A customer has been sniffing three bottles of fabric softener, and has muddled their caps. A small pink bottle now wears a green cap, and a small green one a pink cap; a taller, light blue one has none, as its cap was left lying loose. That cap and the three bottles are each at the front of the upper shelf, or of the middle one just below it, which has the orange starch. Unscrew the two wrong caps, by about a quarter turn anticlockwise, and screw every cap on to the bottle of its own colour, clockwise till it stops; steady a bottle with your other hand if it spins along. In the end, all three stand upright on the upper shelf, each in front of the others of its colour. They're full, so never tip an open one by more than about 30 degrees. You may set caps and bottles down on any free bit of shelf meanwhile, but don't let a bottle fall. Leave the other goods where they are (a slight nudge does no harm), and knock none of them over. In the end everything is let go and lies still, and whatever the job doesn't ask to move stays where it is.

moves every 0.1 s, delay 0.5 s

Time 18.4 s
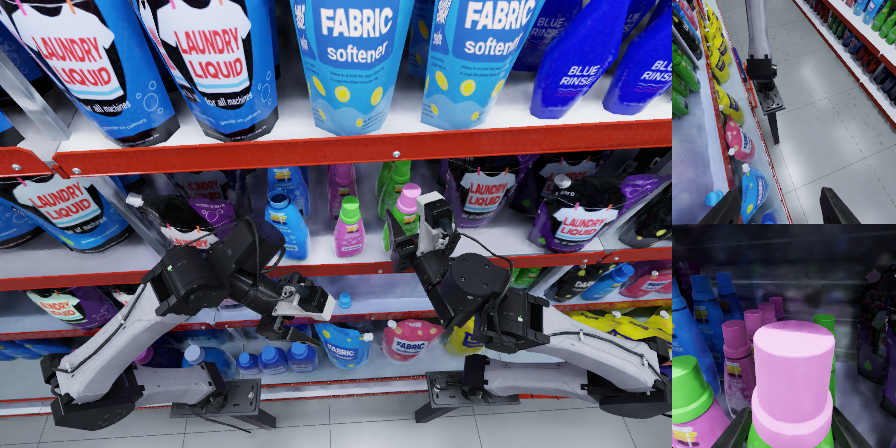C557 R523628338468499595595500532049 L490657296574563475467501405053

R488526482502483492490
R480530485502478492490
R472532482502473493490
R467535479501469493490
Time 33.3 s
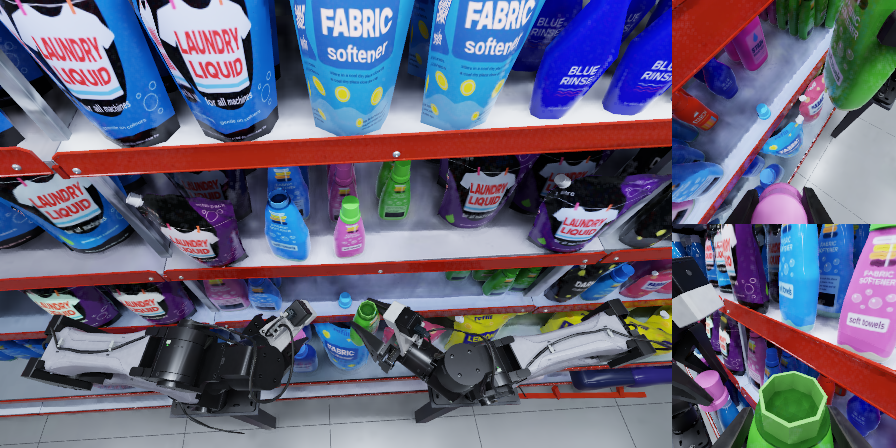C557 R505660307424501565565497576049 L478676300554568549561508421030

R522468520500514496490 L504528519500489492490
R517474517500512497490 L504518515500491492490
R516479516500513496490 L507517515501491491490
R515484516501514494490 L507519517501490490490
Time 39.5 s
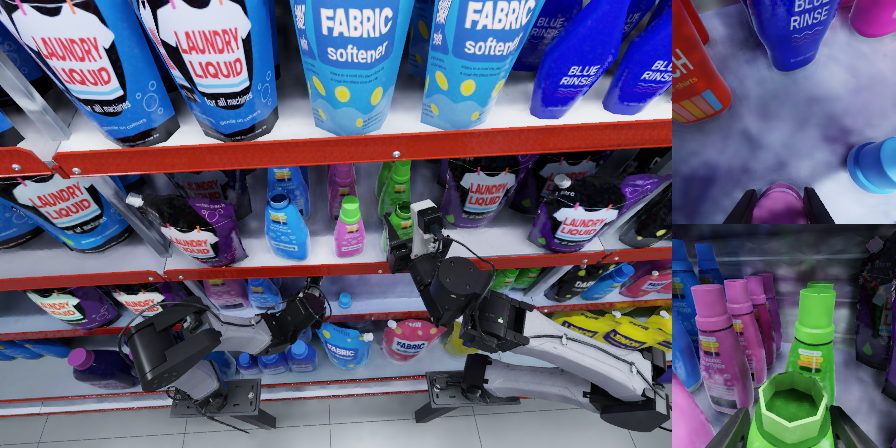C557 R523642346472502596596496528085 L481743342533567567590499457052

R503495499 L494487501504496501500
R503495499 L493481495503497500500
R503495499 L494475489503498499500
R503495499 L493473485503498499500
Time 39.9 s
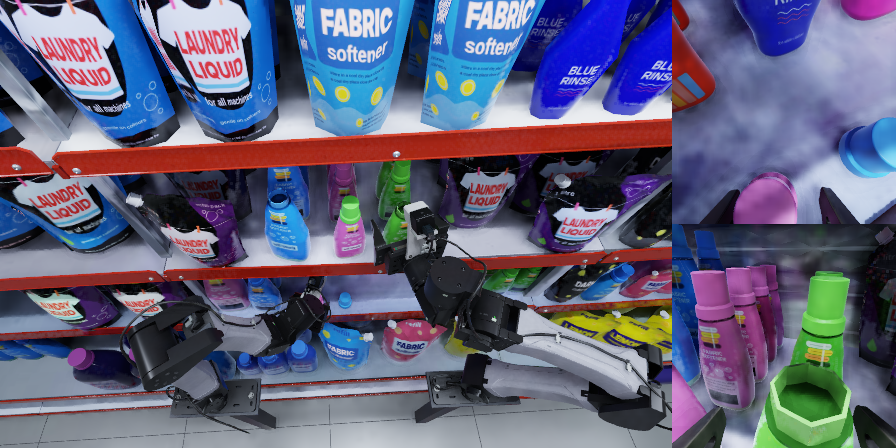C557 R522643346472503596596495528087 L481743341533568566590499456052

R502496499 L488476481
R501497500 L485478478
L486475474500503503500
L488473470499507505500
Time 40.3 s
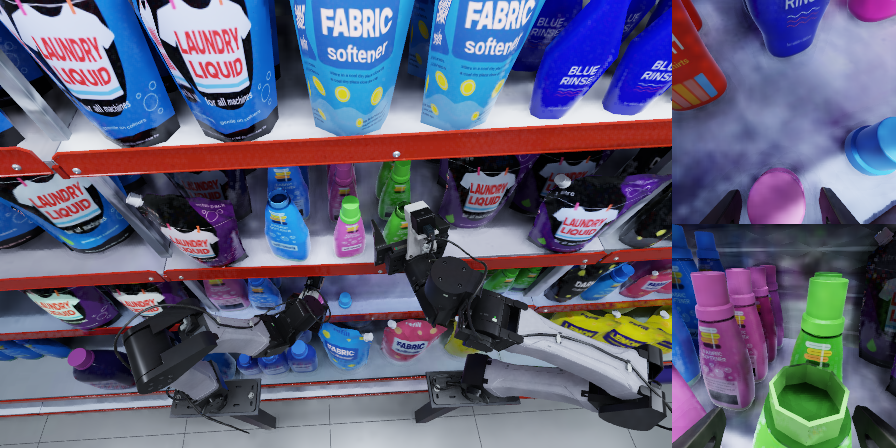C557 R522642346472503596596495528087 L480739340532566568591500458052

L491479476499507505500
L496480477500512506500
L503476476501517506500
L509468473502523504500
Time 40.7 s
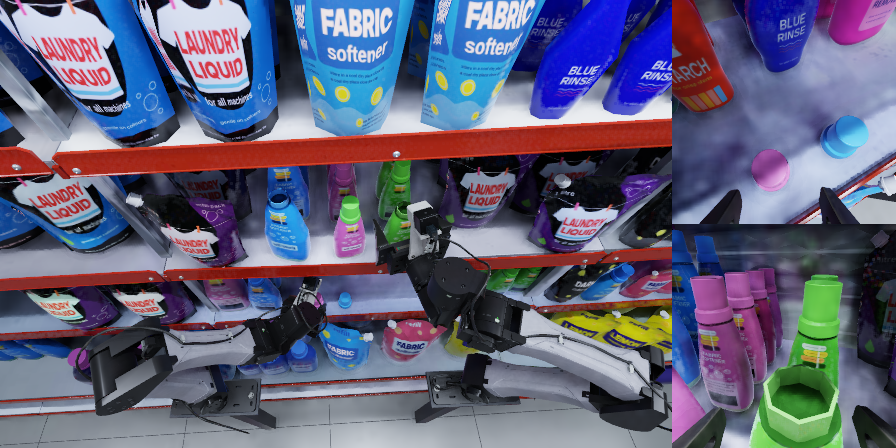C557 R523642346472502596596496528087 L479730334534564569590499456052

L514463470501528503500
L515463470500530503500
L515463468500532503500
L514461467500533503500
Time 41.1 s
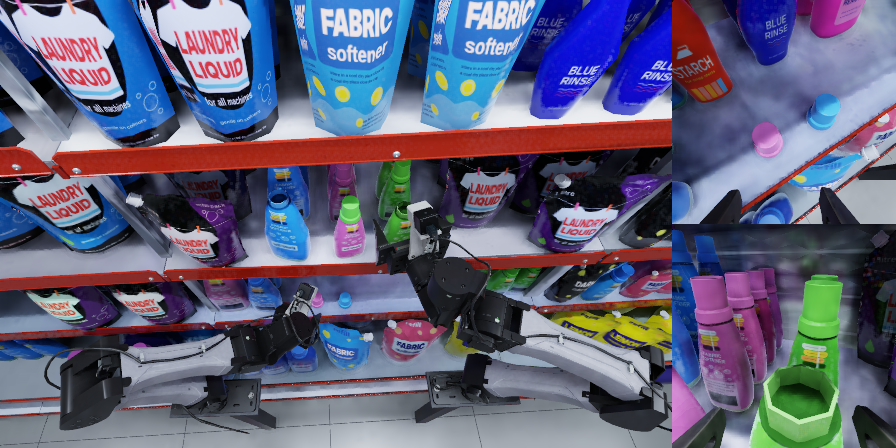C557 R523642346472502596596496528087 L477725326538566565586502448052

L514459466500535502500
L513456467500535501500
L512456467501535500500
R502500491 L510455469501535500500
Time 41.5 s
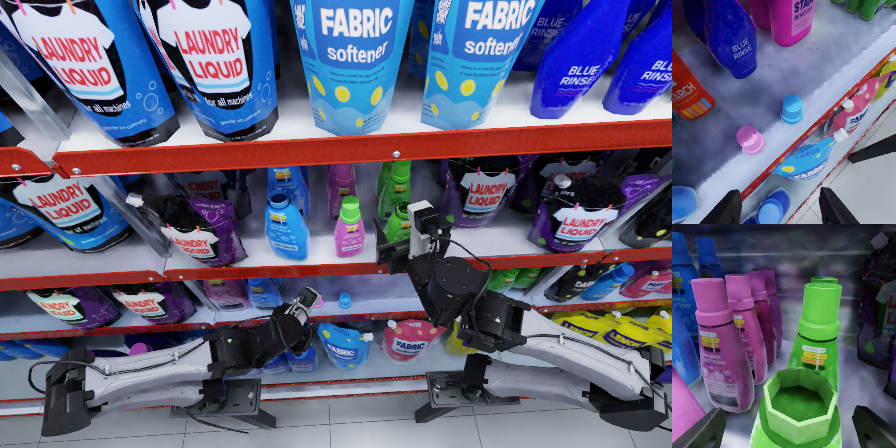C557 R523641346472502596596496528087 L480714320551565556572504430052

R505499482 L508455468501535499500
R509497473 L507454468501535498500
R514496469 L507456467501535498500
R512496468499505498500 L506458466501535498500
